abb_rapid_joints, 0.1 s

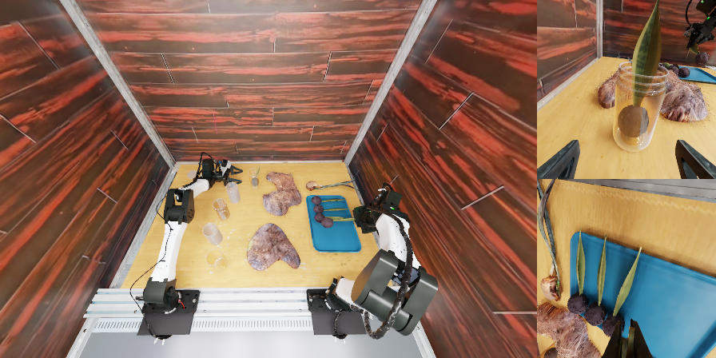R joints -34 79 54 -42 -15 47, 282 -449 122, 46 -2 -89, -87 -21 -44, 9. L joints -4 162 125 14 83 17, 575 98 74, 3 -100 -5, -99 -4 9, 83. Camera -46 -66 797, 64 0 -77, -1 -100 -1
T_ROB_R: MoveAbsJ [-34.4,78.8,54.5,-41.9,-14.6,46.7], vmax, fine, tool0;
T_ROB_R: g_MoveTo 8.5;
T_ROB_L: MoveAbsJ [-4.4,161.7,125.1,13.9,83.5,17.2], vmax, fine, tool0;
T_ROB_L: g_MoveTo 82.9;

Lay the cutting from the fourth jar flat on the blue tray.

T_ROB_R: MoveAbsJ [-35.8,86.6,51.6,-42.2,-16.5,52.6], vmax, fine, tool0;
T_ROB_R: g_MoveTo 0.0;
T_ROB_L: MoveAbsJ [-6.4,165.0,126.3,21.6,83.5,16.4], vmax, fine, tool0;
T_ROB_L: g_MoveTo 83.9;
